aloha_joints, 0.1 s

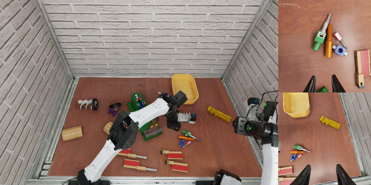R joints -24 50 70 -72 -8 -11, 204 -367 280, 60 -11 -79, -17 -98 0, 47. L joints -51 139 127 -64 18 43, 288 -142 88, -10 -38 -92, -99 13 5, 26. Camera -131 70 901, 63 0 -77, 0 -100 0
[-0.897, 2.421, 2.224, -1.117, 0.314, 0.749, 0.28, -0.414, 0.877, 1.216, -1.254, -0.148, -0.193, 0.50]

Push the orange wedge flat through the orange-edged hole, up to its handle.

[-0.917, 2.386, 2.143, -1.047, 0.340, 0.758, 0.27, -0.414, 0.877, 1.216, -1.254, -0.148, -0.193, 0.49]
